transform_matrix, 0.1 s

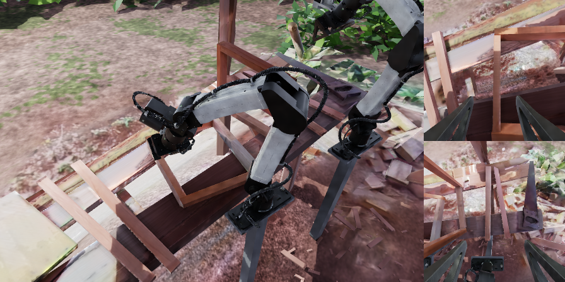R 273 -273 312, 46 1 -89, 2 -100 0, 94. L 277 388 113, 51 3 -86, -11 -99 -10, 70. Camera -363 667 814, 59 -42 -69, -58 -82 0
right matrix: 0.886 0.022 0.464 0.273 0.021 -1.000 0.007 -0.273 0.464 0.004 -0.886 0.312; gripper: 0.094
left matrix: 0.854 -0.113 0.508 0.277 -0.147 -0.989 0.026 0.388 0.499 -0.097 -0.861 0.113; gripper: 0.070

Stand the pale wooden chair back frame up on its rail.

right matrix: 0.885 0.022 0.464 0.273 0.021 -1.000 0.007 -0.273 0.464 0.004 -0.886 0.312
left matrix: 0.880 -0.118 0.461 0.267 -0.140 -0.990 0.014 0.387 0.455 -0.077 -0.887 0.092
